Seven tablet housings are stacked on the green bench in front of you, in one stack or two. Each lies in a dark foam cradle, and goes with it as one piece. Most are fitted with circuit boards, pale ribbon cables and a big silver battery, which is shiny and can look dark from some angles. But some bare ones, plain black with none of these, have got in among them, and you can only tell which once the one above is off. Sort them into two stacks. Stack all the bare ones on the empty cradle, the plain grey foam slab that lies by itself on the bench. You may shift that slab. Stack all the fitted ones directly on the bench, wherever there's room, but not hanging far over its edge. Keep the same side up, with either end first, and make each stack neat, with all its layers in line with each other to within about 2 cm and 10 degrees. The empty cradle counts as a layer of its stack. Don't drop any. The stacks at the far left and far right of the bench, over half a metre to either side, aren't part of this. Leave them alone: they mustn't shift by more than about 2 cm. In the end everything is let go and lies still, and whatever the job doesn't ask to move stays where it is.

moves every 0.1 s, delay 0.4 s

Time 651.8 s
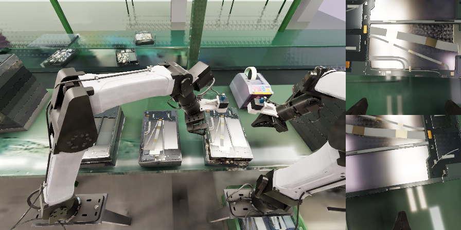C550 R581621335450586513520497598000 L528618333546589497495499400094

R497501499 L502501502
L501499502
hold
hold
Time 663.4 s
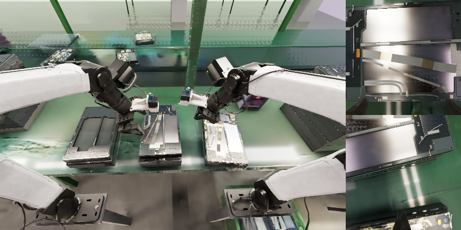C550 R526615340456589514523496597000 L473617332543590498498499400094

R535510479494496501500 L543499507501497499500
R534510479494496502500 L544499508501498499500
R532509479493495502500 L544499508
R532509479493495503500 L544500507501498498500
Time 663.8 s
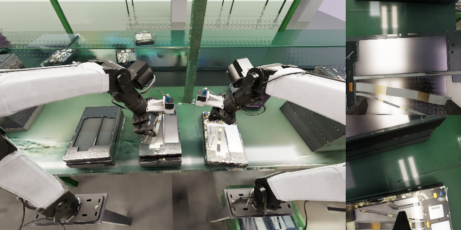C550 R539615339457589515526496597000 L485617331542591496496497400094

R531509479494495503500 L543500506
R529510479494495504500 L543502506501498498500
R527512480494494505500 L543504506
R525518481493494506500 L541510506501499499500
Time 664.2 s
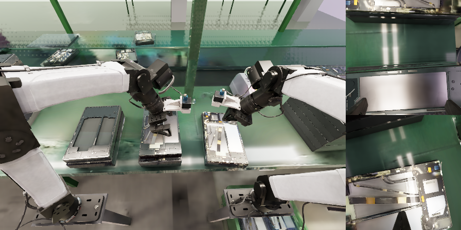C550 R555615338458589517528495596000 L500617331542591495494497400094

R523523482493494507500 L540514506
R511519483494495507500 L528512506
R507520483495495508500 L525513506501498500500
R504520484495495509500 L523512506
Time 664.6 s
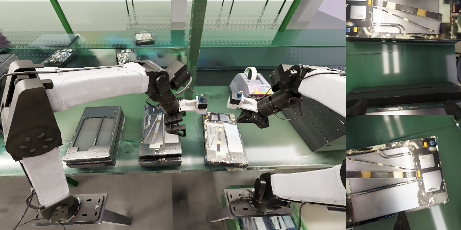C550 R568617336458589517528495596000 L513617331543590494492497400094

R505522485494496510500 L525512506502498500500
R501519486494497509500 L519511504
R496517487495497509500 L515510504501498501500
R494515488496497509500 L513509505501498501500
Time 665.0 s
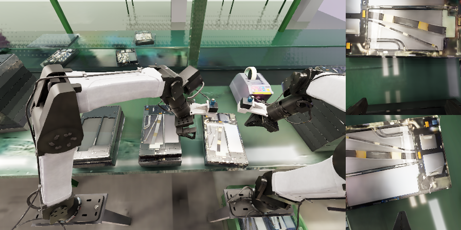C550 R574620335456588517527495596000 L520621331542590494491497400094

R495516489496498509500 L512509506
R495516489495499509500 L510511503501499502500
R494515489495499509500 L509511502500499503500
R492514489495499510500 L508510502501498504500
